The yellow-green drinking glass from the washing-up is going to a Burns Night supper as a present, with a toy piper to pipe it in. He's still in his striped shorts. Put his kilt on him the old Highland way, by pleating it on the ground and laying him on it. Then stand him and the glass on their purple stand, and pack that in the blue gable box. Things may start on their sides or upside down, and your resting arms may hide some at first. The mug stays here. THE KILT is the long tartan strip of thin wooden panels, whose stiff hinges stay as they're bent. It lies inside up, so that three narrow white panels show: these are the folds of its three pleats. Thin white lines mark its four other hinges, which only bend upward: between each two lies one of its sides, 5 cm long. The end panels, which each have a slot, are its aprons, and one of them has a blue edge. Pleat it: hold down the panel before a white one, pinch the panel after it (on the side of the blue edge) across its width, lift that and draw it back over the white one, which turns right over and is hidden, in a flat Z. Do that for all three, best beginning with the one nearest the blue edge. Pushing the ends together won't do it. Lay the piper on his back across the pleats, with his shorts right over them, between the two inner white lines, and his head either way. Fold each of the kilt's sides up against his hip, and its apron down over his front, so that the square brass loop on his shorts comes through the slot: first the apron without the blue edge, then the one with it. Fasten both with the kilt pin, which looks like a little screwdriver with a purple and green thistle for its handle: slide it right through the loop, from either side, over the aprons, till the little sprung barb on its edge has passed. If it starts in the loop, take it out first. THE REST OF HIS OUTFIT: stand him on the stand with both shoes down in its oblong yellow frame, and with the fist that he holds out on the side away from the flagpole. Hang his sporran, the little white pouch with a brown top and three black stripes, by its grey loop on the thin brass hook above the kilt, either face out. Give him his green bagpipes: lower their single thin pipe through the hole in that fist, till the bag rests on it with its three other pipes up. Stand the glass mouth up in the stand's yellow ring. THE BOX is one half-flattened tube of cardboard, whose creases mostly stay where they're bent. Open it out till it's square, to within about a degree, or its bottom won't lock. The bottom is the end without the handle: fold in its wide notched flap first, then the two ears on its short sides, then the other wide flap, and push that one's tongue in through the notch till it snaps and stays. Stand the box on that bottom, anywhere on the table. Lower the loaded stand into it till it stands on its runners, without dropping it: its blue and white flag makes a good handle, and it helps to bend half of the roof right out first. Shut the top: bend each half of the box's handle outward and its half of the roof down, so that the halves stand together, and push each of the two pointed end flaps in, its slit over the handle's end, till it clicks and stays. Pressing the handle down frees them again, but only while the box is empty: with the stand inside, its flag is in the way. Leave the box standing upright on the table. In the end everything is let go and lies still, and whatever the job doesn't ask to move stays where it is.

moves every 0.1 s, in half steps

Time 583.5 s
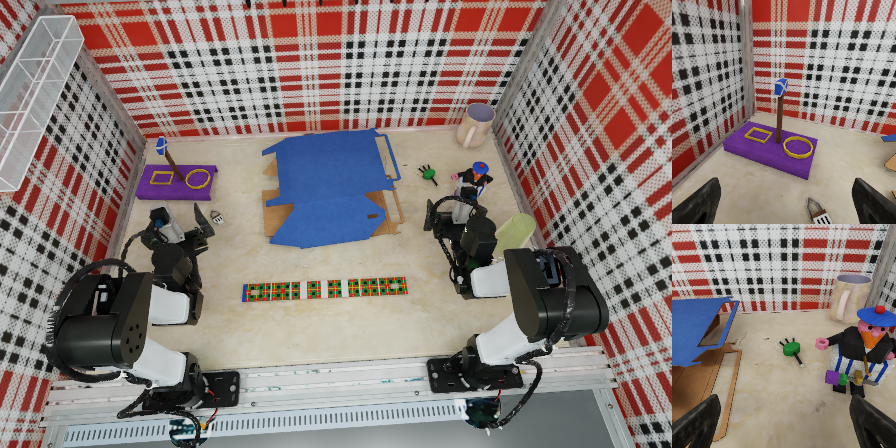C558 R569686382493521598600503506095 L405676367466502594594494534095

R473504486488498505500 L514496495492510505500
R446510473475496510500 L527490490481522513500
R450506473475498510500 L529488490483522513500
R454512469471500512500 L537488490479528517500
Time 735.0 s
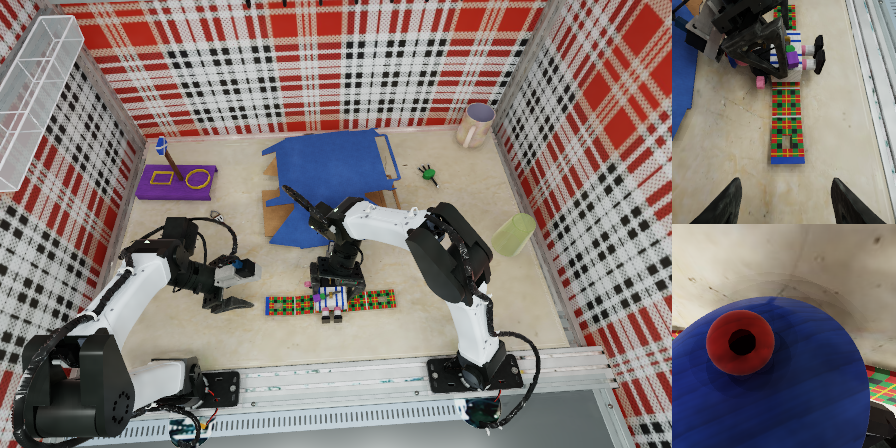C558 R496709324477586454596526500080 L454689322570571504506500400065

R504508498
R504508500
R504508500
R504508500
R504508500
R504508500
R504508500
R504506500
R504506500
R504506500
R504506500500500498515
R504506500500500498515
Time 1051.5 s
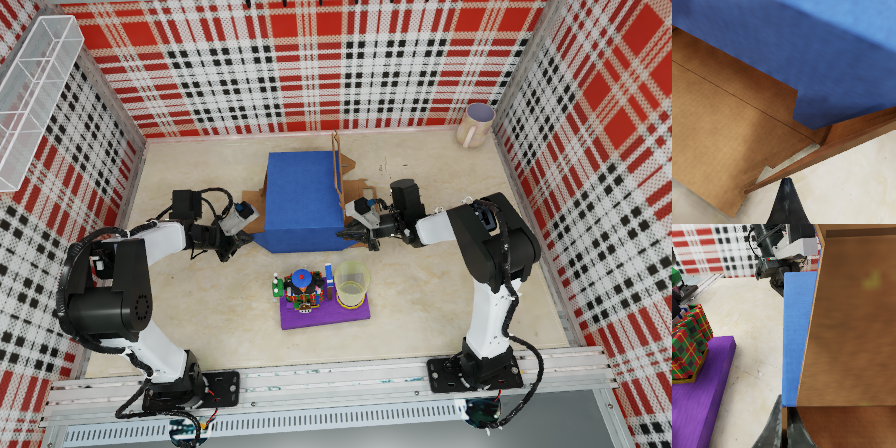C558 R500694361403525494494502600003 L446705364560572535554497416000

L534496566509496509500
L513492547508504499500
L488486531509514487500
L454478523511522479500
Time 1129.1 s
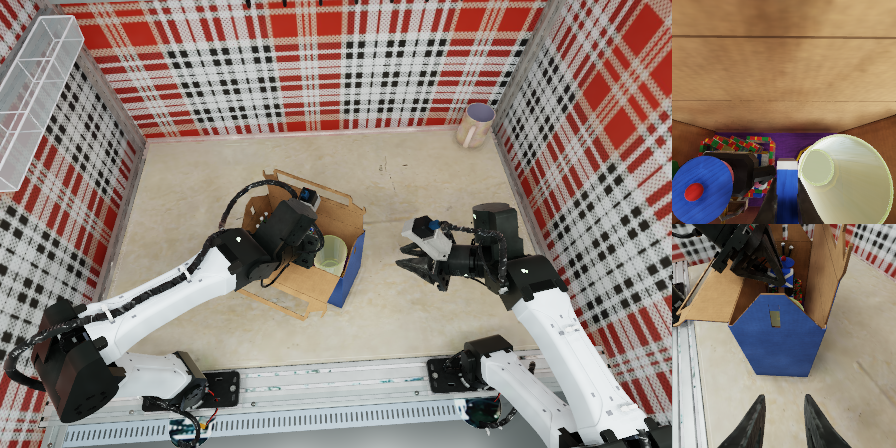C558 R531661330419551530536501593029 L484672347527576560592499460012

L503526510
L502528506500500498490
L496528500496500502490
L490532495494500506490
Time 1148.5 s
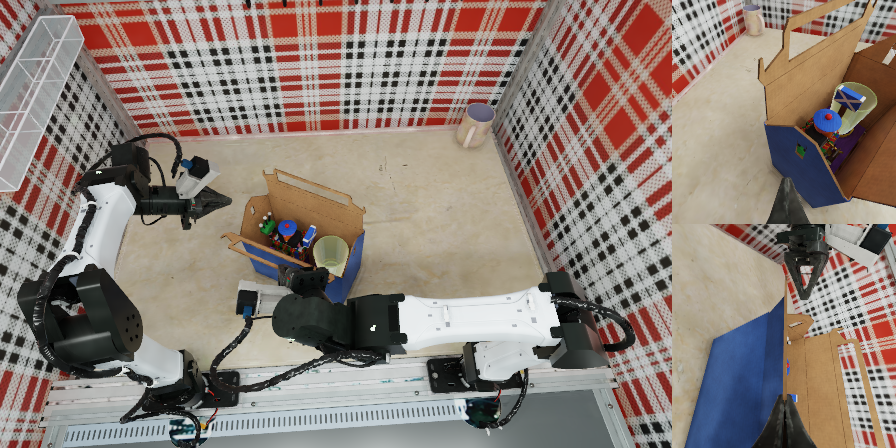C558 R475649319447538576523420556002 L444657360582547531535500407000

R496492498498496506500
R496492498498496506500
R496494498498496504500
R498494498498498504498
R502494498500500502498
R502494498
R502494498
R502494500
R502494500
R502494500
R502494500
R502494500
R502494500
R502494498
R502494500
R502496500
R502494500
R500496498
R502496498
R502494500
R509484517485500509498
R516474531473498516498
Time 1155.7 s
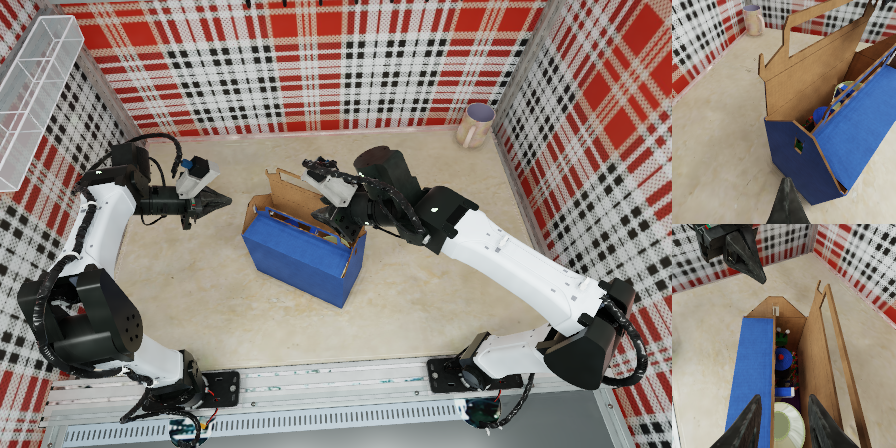C558 R491639348428557539544494590035 L444657360583547531535500406000

R528440540491494491500
R520488527487492489500
R511524511485490489500
R505524508487490491500
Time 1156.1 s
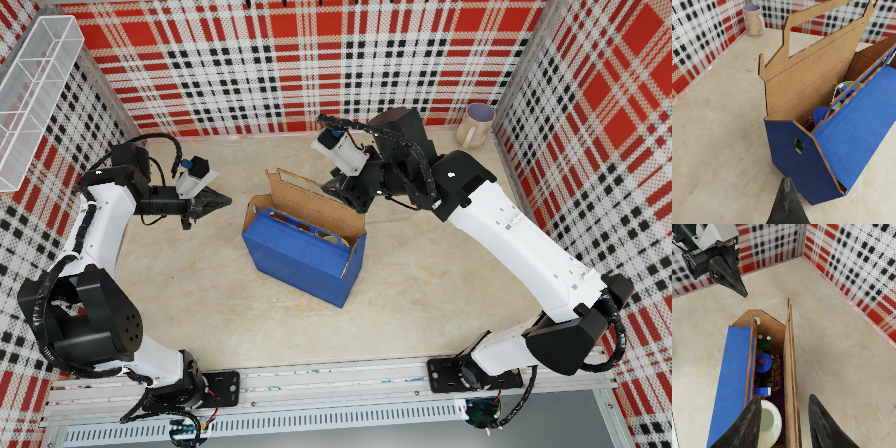C558 R496632354430560539545495589035 L444657360583547531535500406000

R501510510490490495500
R499498512494492500500
R497496512496492500500
R497498510496492500500
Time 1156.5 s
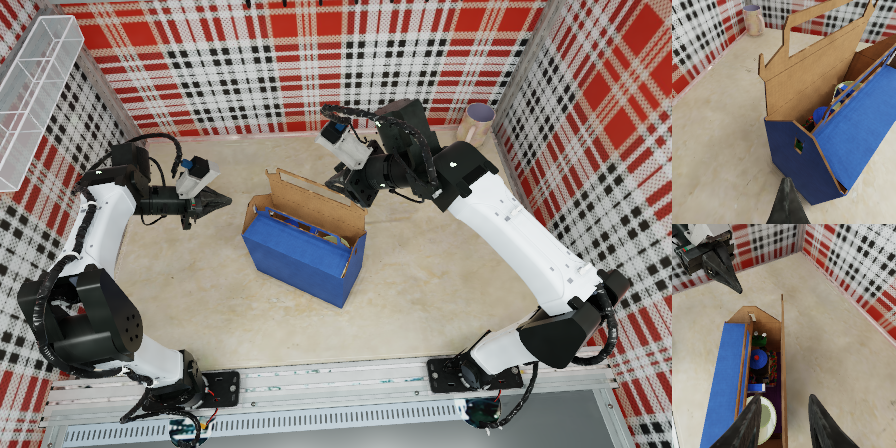C558 R497632357430561538544495589035 L444657360583547531535500406000

R494502506494492500500
R492506501494492500500
R488510497494494502500
R484512497492494501500
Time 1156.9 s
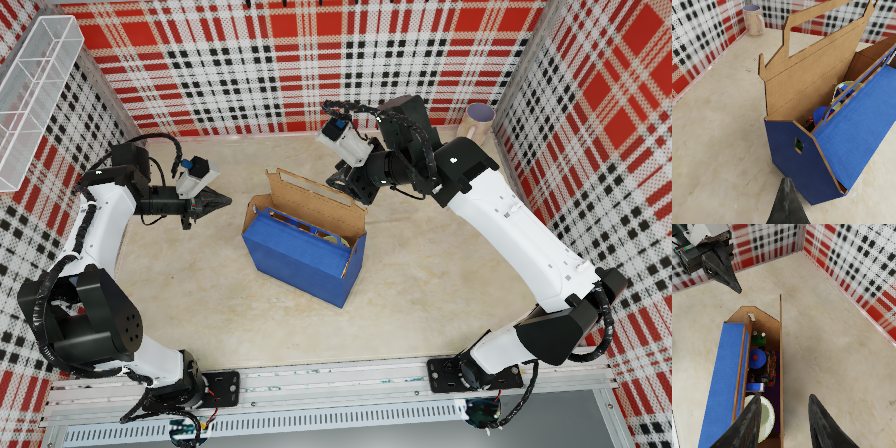C558 R498631357430561537544496590035 L444657360583547531535500406000

R484510499494494502500
R484510499494494502500
R486510499494496502500
R486508499494496502500
R488508499494496502500
R488508501494496502500
R488508501494496502500
R488508499494496502500
R488508499494496502500
R488508499494496502500
R488508499494496502500
R488508499494496502500
R488506499494496502500
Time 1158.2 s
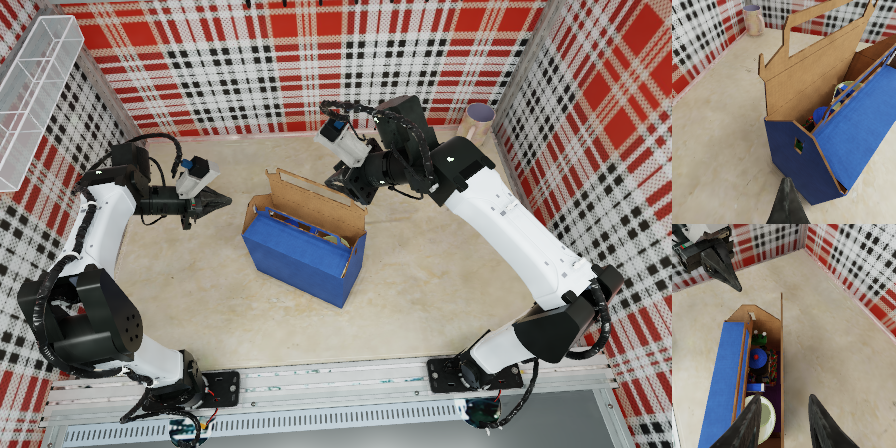C558 R497633357430562535543497590035 L444657360583547531535500406000

R492502500
R496496498
R498496498
R498496498
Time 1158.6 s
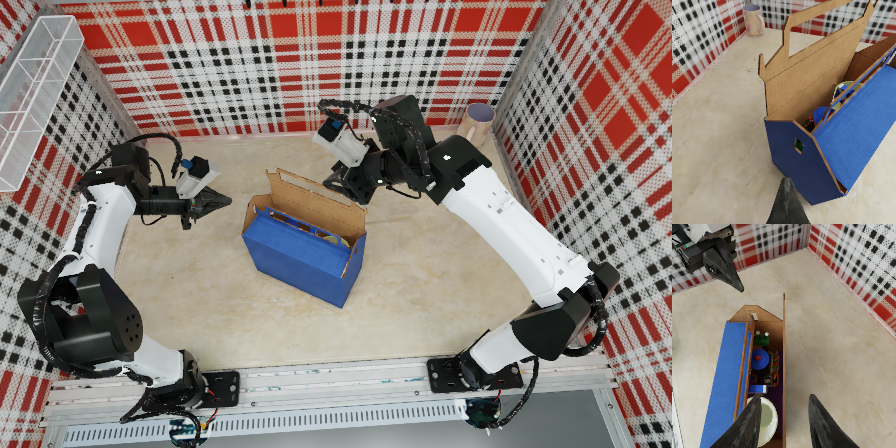C558 R496633357430562534542498591035 L444657360583547531535500406000

R498496498
R498496498
R500496498
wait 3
R490512501502498502500
R482526507
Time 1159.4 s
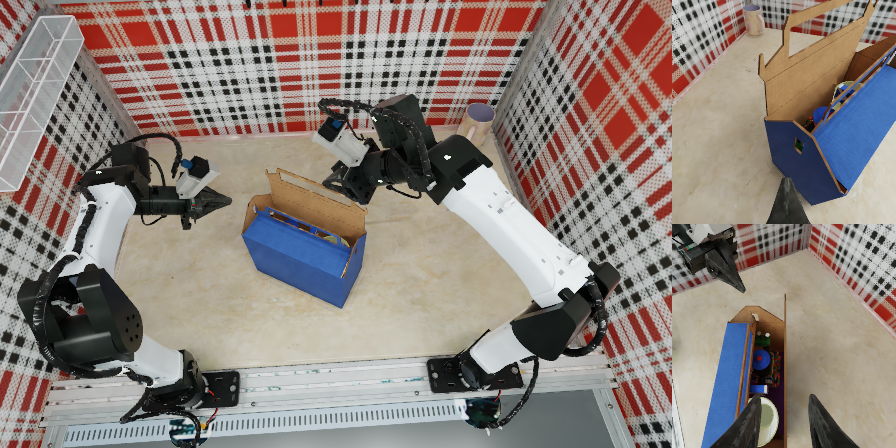C558 R496633357429562534542498591035 L444657360583547531535500406000

R479540511
R479548513
R483546519502502500500
R489540523504506500500
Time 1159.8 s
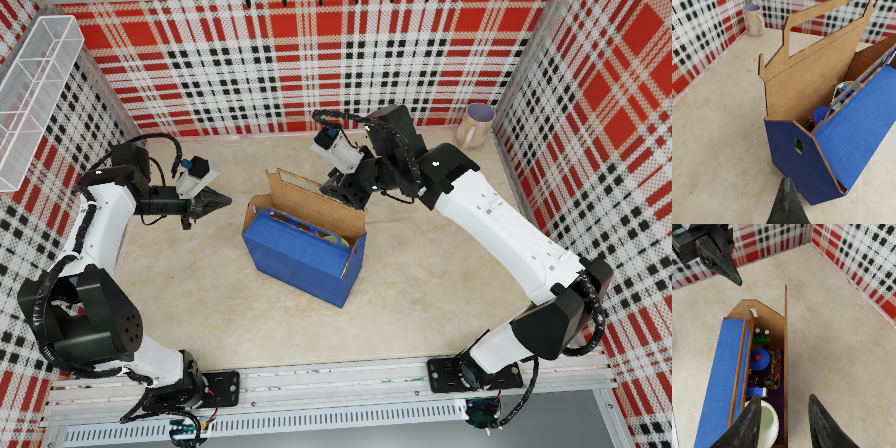C558 R494639358429563533542499591035 L444657360583547531535500406000

R493530522506508500500
R493528518506506498500
R493526516506506500500
R493526514506504500500
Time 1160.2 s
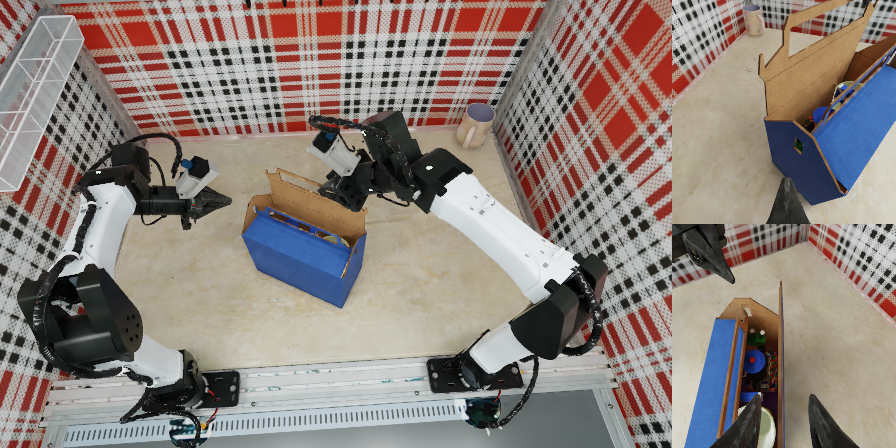C558 R493643360430563534543499590035 L444657360583547531535500406000

R495526512
R495516510504504500464
R495508510504502500464
R498510508504502498485
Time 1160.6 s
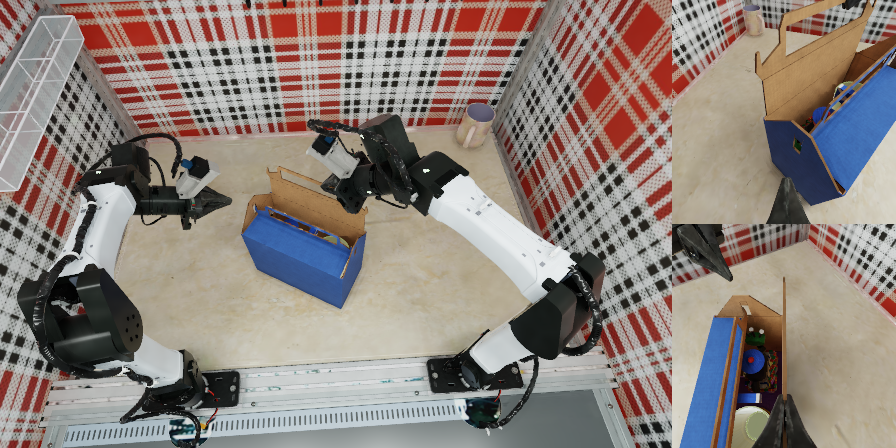C558 R493644360430562534543499590002 L444657360583547531535500406000

R497510510
R498510508
R498510508
R500504502502500500498
R500498496502496502498
R500498496
R500498496
R498498496
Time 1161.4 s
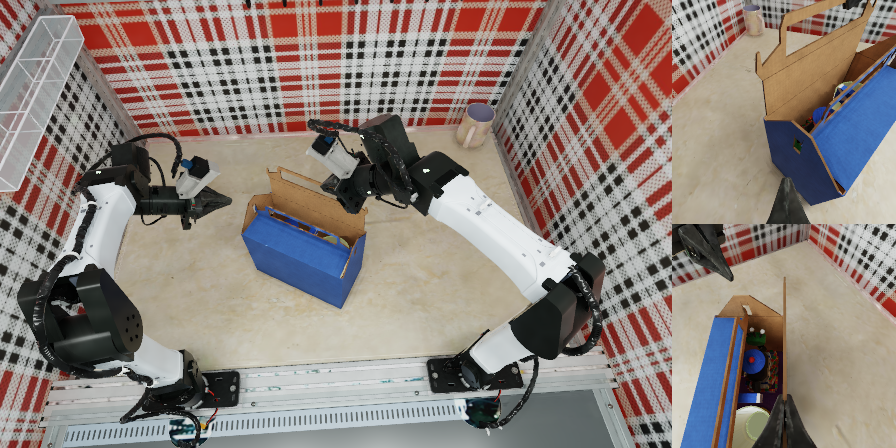C558 R493644360430562534543499590002 L444657360583547531535500406000

R498500494
R498500494
R498500496
R498500496
R498500496
R498500496
R498498496
R498500496
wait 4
R489500479496498506498
R478502463489496511498
R475510452483498511498
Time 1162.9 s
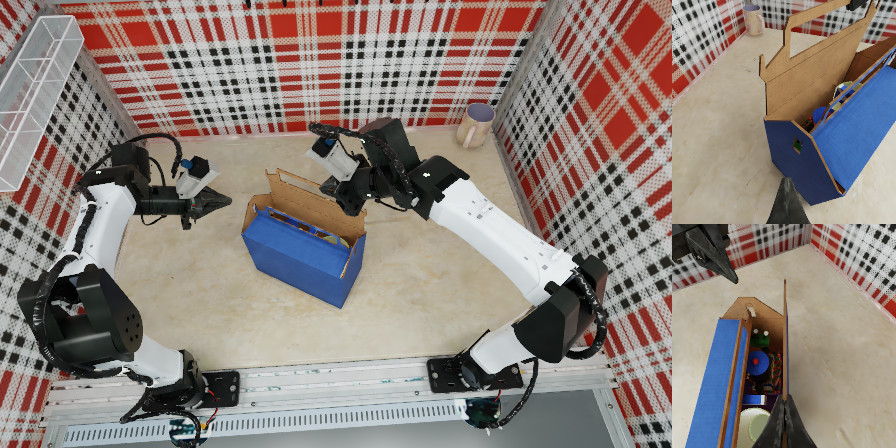C558 R491645357427560533543503590002 L444657360583547531535500406000

R473520446479498511498
R477530452477498511498
R480534463479498509498
R486526473484498507498
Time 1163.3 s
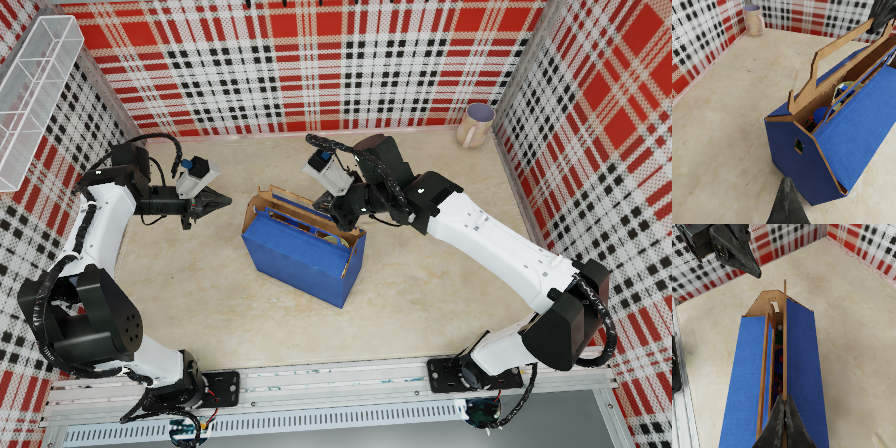C558 R488649351424560526541513590002 L444657360583547531535500406000

R491522483488500505498
R493520488490500505498
R493518488492500503498
R495516490494500504498
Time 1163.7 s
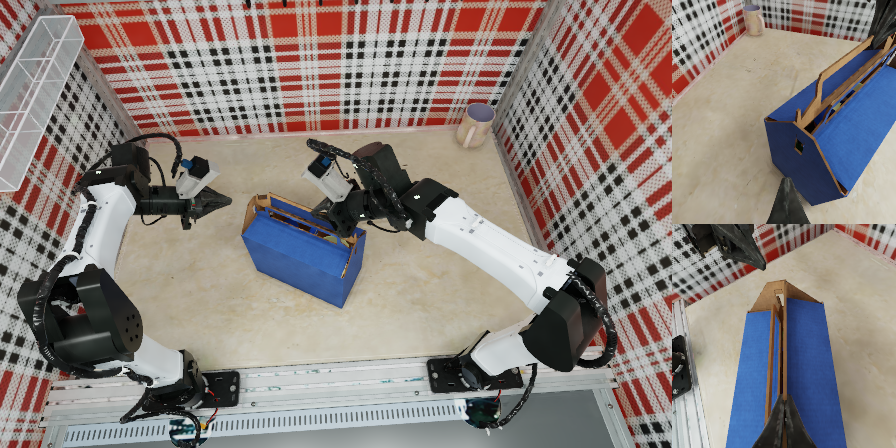C558 R488653349423559523541519589002 L444657360583547531535500406000

R495514490494502502498
R497510492
R496504494
R498500496
